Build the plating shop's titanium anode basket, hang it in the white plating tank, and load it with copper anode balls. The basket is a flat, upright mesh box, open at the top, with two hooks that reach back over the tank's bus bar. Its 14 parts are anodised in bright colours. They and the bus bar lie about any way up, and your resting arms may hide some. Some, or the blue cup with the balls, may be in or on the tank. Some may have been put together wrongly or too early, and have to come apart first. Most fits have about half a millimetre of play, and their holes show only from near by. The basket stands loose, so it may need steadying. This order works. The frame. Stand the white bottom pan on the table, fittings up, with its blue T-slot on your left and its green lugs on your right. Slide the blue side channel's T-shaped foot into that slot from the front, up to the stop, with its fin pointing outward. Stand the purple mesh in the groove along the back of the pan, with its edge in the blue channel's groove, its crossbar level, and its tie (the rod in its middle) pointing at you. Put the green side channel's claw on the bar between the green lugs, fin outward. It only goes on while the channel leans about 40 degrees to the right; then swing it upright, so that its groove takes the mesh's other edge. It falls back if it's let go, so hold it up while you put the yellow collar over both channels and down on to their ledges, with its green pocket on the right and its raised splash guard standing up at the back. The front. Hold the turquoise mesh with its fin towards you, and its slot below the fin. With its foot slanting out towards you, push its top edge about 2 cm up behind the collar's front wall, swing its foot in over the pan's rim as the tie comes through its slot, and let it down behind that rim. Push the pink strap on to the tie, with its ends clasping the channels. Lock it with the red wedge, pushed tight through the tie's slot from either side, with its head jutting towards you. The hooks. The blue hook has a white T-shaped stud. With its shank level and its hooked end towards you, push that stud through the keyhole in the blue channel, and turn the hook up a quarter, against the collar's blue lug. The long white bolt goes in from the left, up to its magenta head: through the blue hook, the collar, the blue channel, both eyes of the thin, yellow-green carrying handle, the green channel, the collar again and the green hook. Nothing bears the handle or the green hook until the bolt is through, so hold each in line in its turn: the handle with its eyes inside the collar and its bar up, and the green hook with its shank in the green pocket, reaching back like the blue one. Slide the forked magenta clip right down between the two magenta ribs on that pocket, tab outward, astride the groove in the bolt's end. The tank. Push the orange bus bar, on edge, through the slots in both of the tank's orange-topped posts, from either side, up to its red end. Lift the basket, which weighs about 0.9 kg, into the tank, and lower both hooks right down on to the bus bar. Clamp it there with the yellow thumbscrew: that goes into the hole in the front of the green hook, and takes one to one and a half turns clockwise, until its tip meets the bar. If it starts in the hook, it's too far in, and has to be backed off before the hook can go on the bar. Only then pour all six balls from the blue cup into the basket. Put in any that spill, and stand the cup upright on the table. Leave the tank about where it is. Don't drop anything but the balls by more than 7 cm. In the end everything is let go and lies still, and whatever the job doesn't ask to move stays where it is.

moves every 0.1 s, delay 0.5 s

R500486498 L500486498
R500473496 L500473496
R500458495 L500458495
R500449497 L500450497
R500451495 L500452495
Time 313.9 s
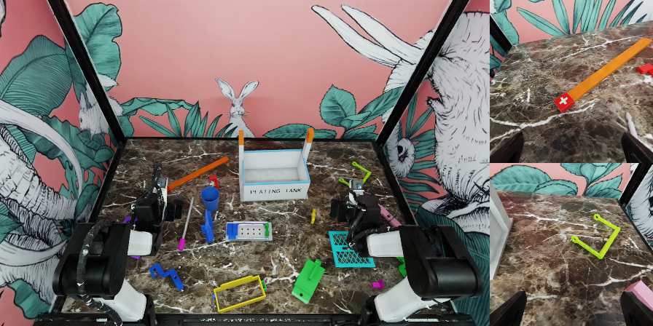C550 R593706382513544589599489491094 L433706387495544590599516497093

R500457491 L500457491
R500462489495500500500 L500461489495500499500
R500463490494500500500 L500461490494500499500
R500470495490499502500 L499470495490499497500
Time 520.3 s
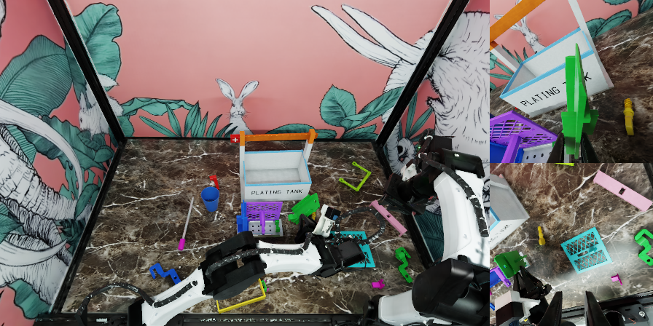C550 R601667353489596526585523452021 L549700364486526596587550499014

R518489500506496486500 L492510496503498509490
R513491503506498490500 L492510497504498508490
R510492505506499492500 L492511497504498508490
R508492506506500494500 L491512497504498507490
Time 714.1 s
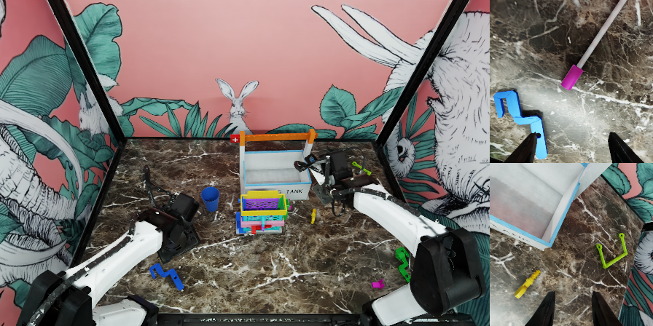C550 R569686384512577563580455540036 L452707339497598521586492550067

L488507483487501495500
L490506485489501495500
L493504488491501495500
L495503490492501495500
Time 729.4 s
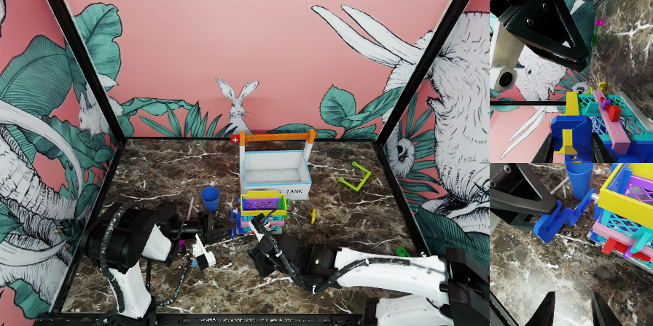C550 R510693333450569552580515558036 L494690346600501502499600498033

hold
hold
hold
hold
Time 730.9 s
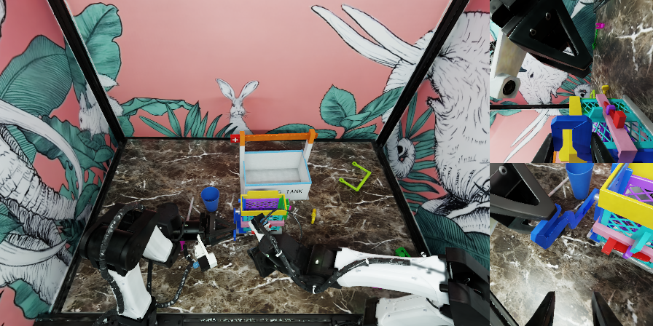C550 R510693333450569552580515558036 L496689344600501501499600501033

L500502502
hold
hold
hold
hold
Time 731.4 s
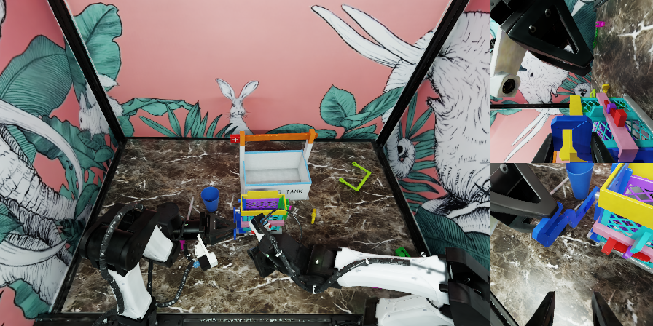C550 R510693333450569552580515558036 L496689345600501502499600501033

hold
hold
L500500501
hold
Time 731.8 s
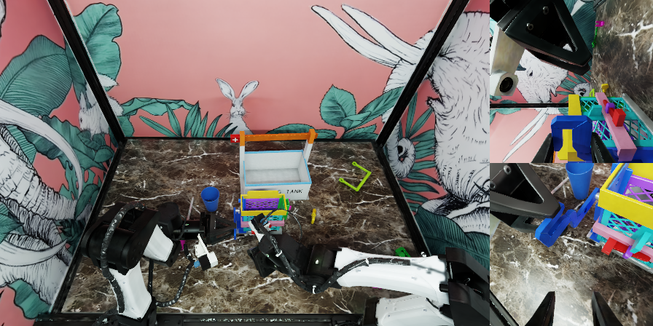C550 R510693333450569552580515558036 L496690345600501502499600500033

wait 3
L501499500
L503499500
L504499500500500499490
L506499500
L507499499
L507498500
L505498500
L503499500
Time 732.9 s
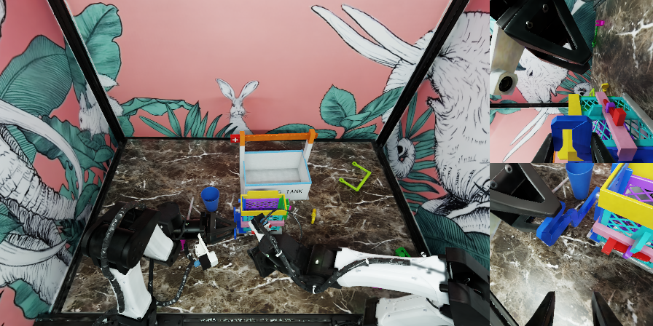C550 R510693333450569552580515558036 L496690346600501502499600500033

hold
hold
hold
hold
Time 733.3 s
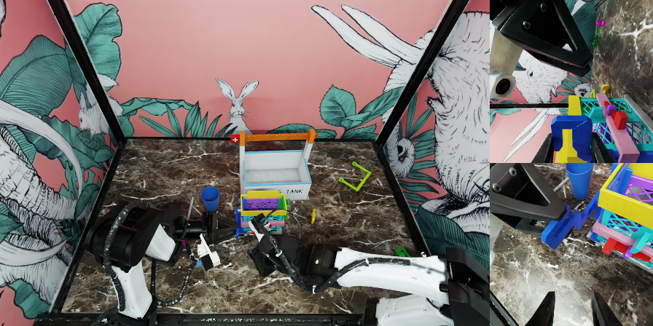C550 R510693333450569552580515558036 L498690346600501502499600500033

hold
hold
hold
L502499500
L504499500
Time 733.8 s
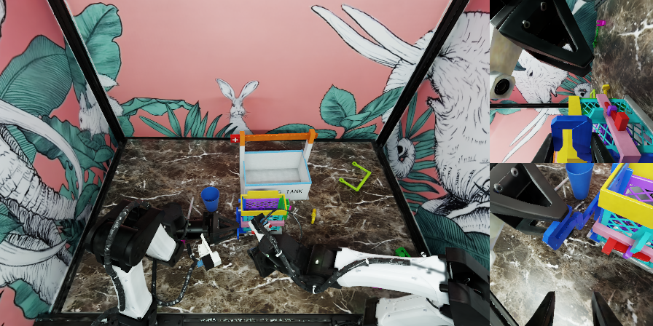C550 R510693333450569552580515558036 L498690346600501502499600500033

L506499500
L507499501
L505500501
L503500500
hold
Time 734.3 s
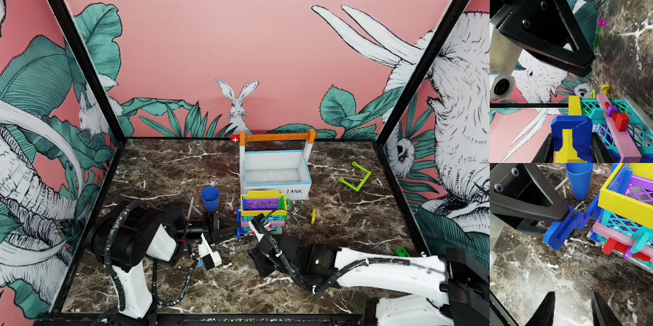C550 R510693333450569552580515558036 L499690346600500502500600500033

hold
hold
L501495502494501500490
L500491505488501500490
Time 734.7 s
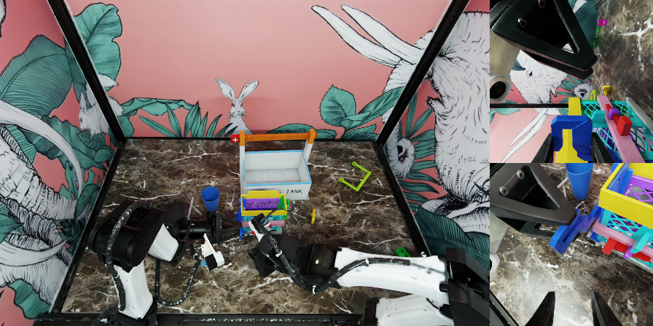C550 R510693333450569552580515558036 L500690346600500502500600500033

L500487506483501499490
L499485506479501500490
L498484507478501500490
L498485508477501500490
L498485509478501499490
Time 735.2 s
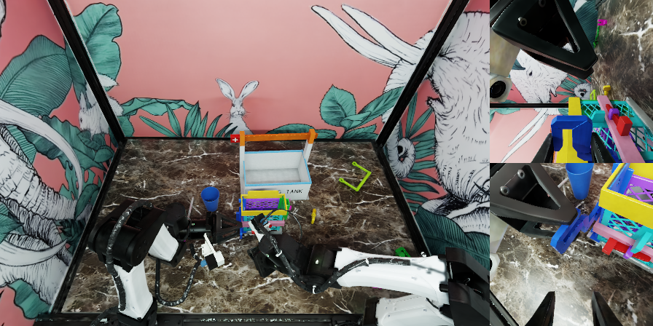C550 R510693333450569552580515558036 L501689346600500502500600498033

L498485509478501499490
L497486509478501499490
L497487510477501500490
L497487510477501500490
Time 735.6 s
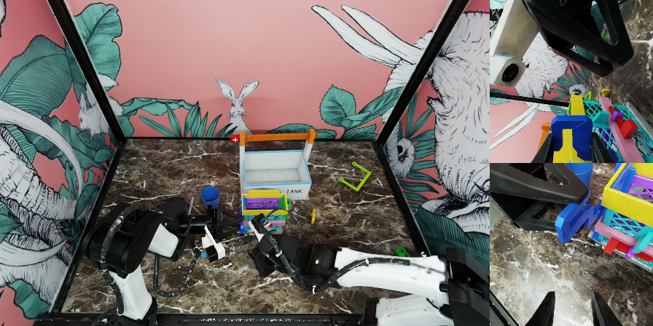C550 R510693333450569552580515558036 L501686349600500502500598480033

L497487510477501500490
L497489511477500500490
L497489511477500499490
L497490512477501499490
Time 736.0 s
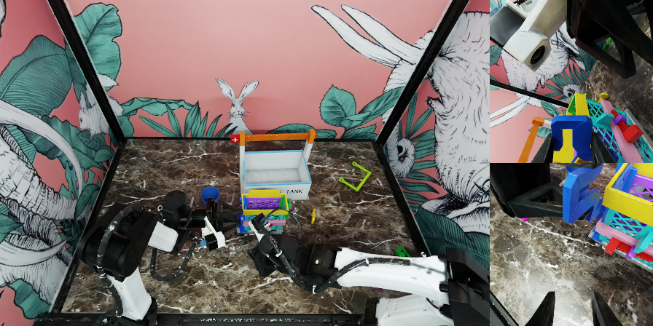C550 R510693333450569552580515558036 L501682352600499502501592461033

L497490512477501499490
L497492513477501500490
L497493514478501500490
L497494514478501499490
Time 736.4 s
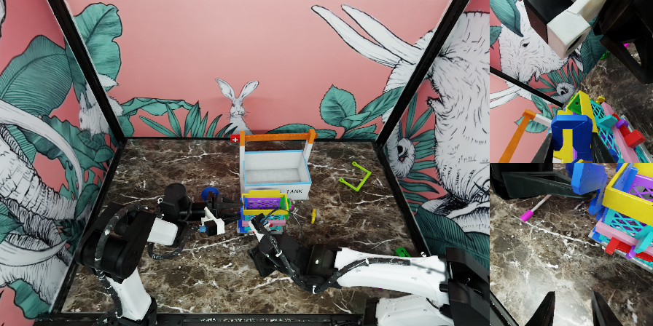C550 R510693333450569552580515558036 L501679356600499502502582443033

L497494513478502499490
L497495512480501499490
L497496511482501499490
L497497510484501499490
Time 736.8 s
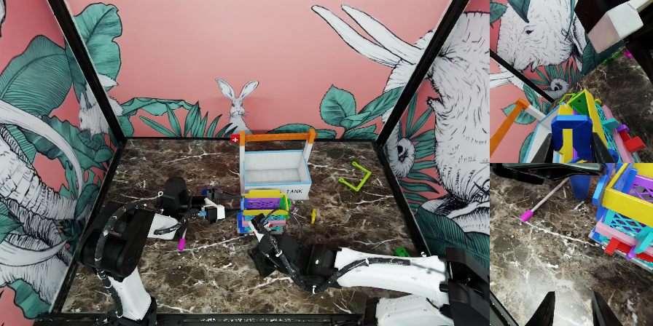C550 R510693333450569552580515558036 L501677360600499504503567426033

L496497509485502500490
L496498509486501500490
L497498508486501500490
L497498506489502499490
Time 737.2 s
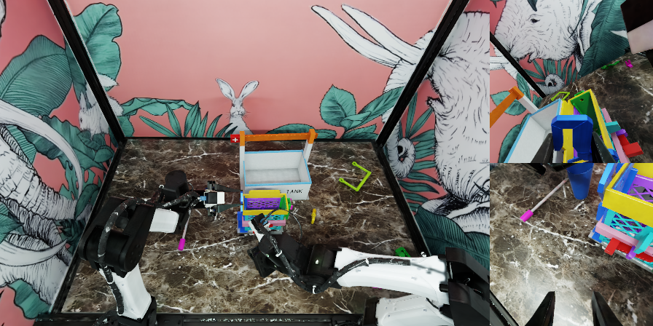C550 R510693333450569552580515558036 L501676365600499504504551414033

L497498503493502500490
L497498501496502500490
L497497499
L497497499
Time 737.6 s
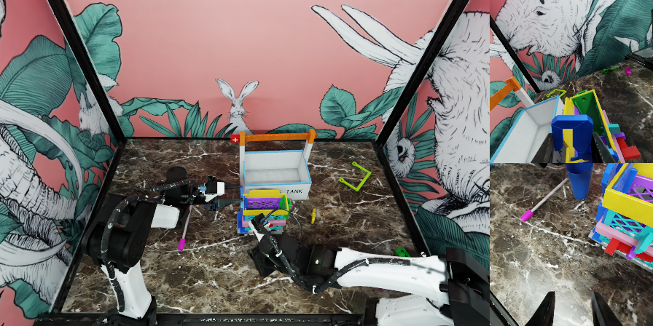C550 R510693333450569552580515558036 L501676368600499505505538408033

L497497499
L498498498
L498498497
L498497497
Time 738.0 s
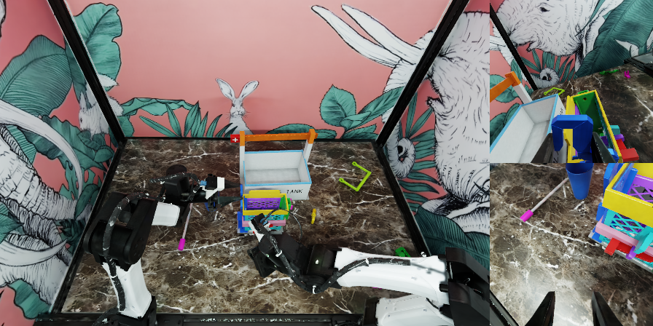C550 R510693333450569552580515558036 L501676370600499505505532405034

L499497498
L499497499
L499498499
L500498499
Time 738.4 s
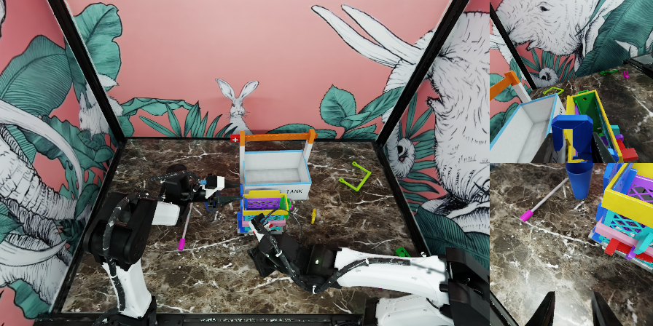C550 R510693333450569552580515558036 L501676370600499504504531405034

L500498499
L500498500
L500498500
L500498500
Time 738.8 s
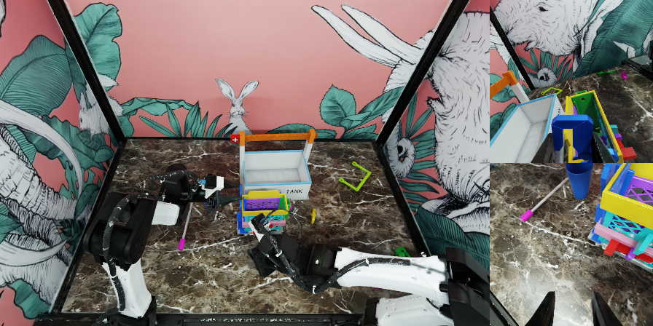C550 R510693333450569552580515558036 L500676369600499503503530405034

L500498500
L500498500
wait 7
L500499503496499499490
L499500506492498499490
L499501510488498499490
L499501513487497498490
L500501512490497499490
L501502513491498499490
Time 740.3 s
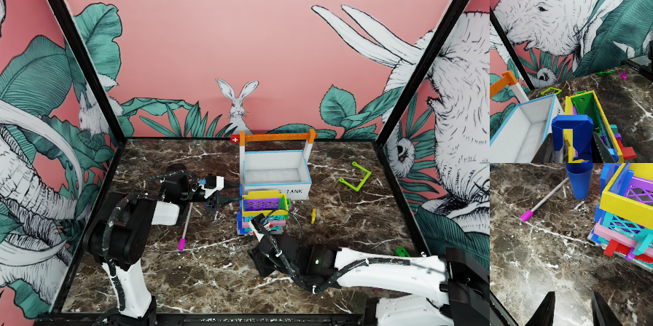C550 R510693333450569552580515558036 L500676369600499503503529404034

L501503514490498499490
L501503514491499499490
L500505514490499499490
L500505514490499499490
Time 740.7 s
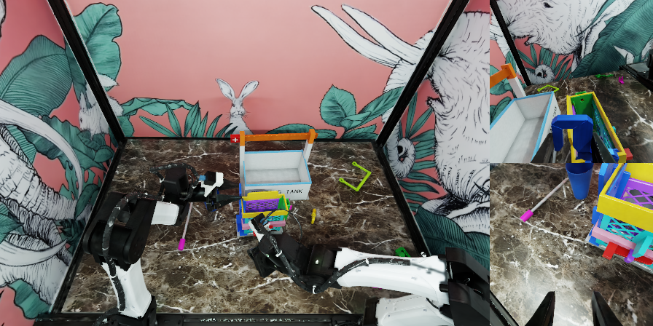C550 R510693333450569552580515558036 L500676370600499504504518402034

L500505512492499499490
L500504510495499499490
L500503508
L501503507
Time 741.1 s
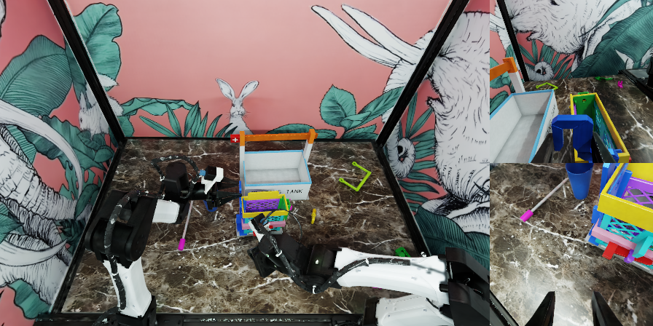C550 R510693333450569552580515558036 L500676372600499505505509401034

L501502507
L501502507
L501502506
L500502504
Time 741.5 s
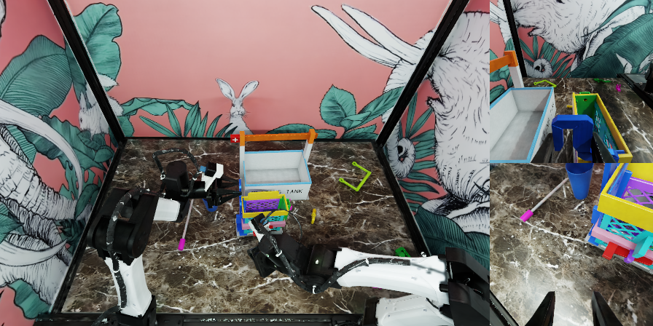C550 R510693333450569552580515558036 L500677374600499505505501400034

L500502503
L500501502
hold
hold
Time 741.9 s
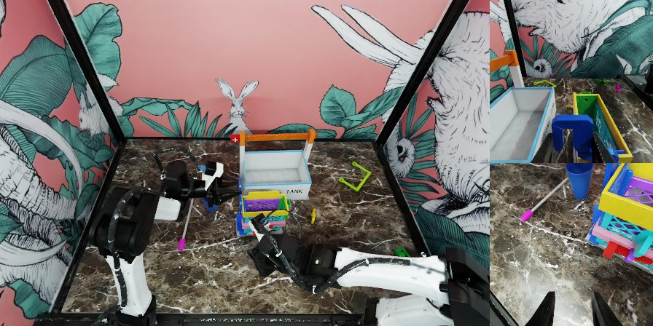C550 R510693333450569552580515558036 L500677375600499505505500400034

hold
L500501500
L499502500
L499502500500500500523
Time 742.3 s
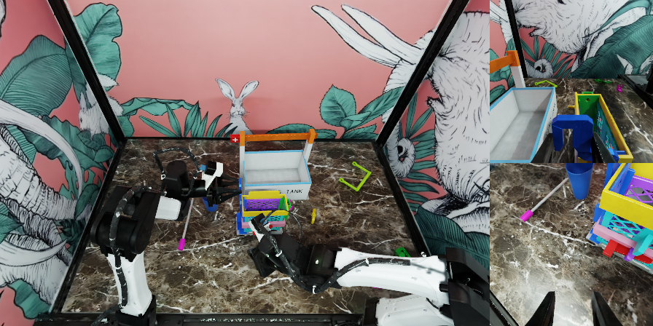C550 R510693333450569552580515558036 L500677376600498505505501400034

L499502500500500500523
L499502499500500500516
L499507498497500500500
L499510497495500501500
L499510497495500501500
L499511497495500501500
L499511497495500501500
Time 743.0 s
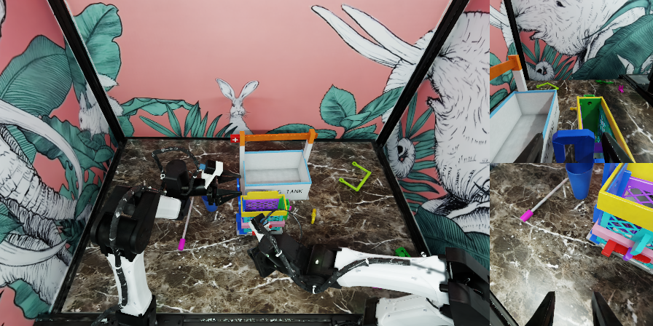C550 R510693333450569552580515558036 L500675376600497505505504400055

L499509498496500501500
L500506499497500501500
L500503500
hold
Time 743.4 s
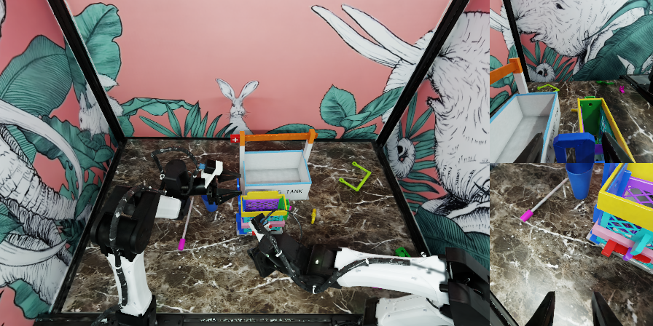C550 R510693333450569552580515558036 L500675376600497505505505400055

hold
hold
hold
R515502503497500497500 L493499500
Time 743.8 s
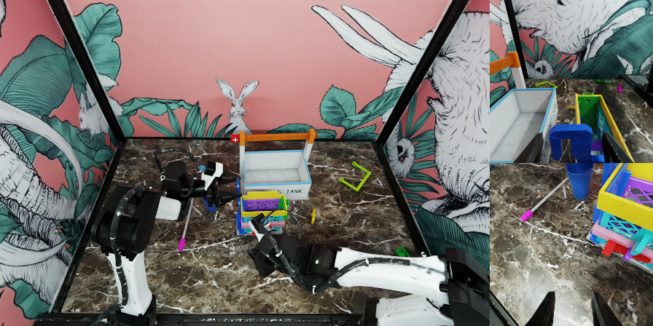C550 R510693333450569552580515558036 L500677376600498505505501400055

R530505505494501495500 L487499500
R541506505491501493500 L482499500
R547507503489500492500 L483496502499499500500
R547510499487498491500 L485494503499498500500
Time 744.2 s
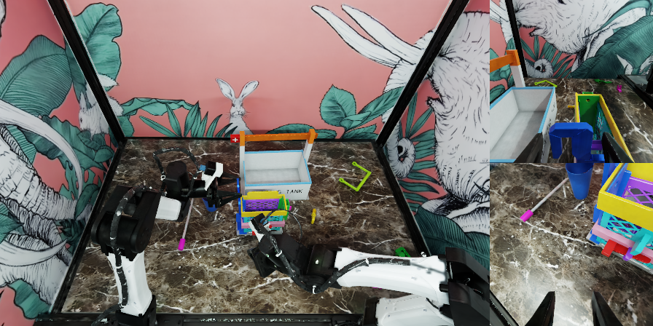C550 R510693333450569552580515558036 L500677376600498505505500400055

R547514496486497490500 L487492504498497500500
R548515494486496489500 L490490506497496500500
R547515493485495489500 L492487507496495500500
R546514492485495490500 L495485508497494500500
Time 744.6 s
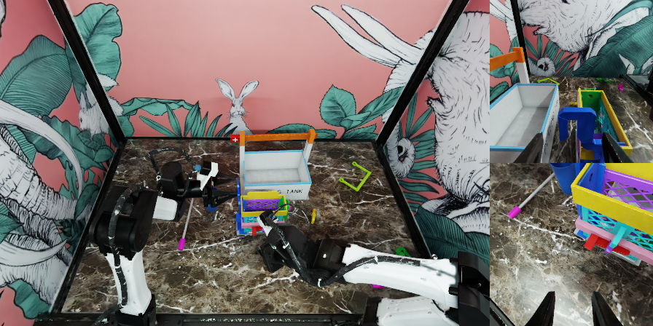C550 R518693335454573550583514554036 L495678377600498508508499400055

R545512493485495491511 L495484510497493500500
R544509493486495492511 L496484512496492501500
R542505494487495492507 L496485514496492501500
R540502495487494493511 L496483515496492501500
